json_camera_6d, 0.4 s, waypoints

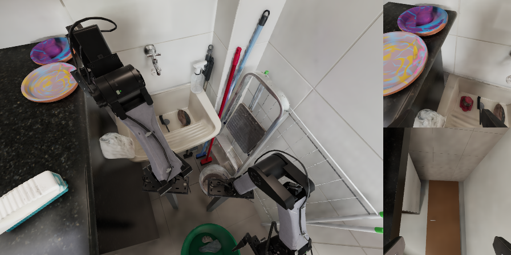R 186 492 634, -68 64 35, 49 76 -43, 91. L -260 -153 489, -56 -34 76, 78 -53 33, 69. Camera 1055, 2 -51 -86
{"right": {"position": [0.186, 0.492, 0.634], "rotation": [0.541, 0.124, 0.832, 0.490, 0.757, -0.432], "gripper": 0.091}, "left": {"position": [-0.260, -0.153, 0.489], "rotation": [-0.286, -0.776, -0.563, 0.780, -0.530, 0.334], "gripper": 0.069}}

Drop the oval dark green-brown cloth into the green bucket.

{"right": {"position": [0.305, 0.411, 0.674], "rotation": [0.601, -0.301, 0.741, 0.728, 0.588, -0.351], "gripper": 0.092}, "left": {"position": [-0.260, -0.153, 0.489], "rotation": [-0.285, -0.776, -0.563, 0.780, -0.529, 0.335], "gripper": 0.069}}
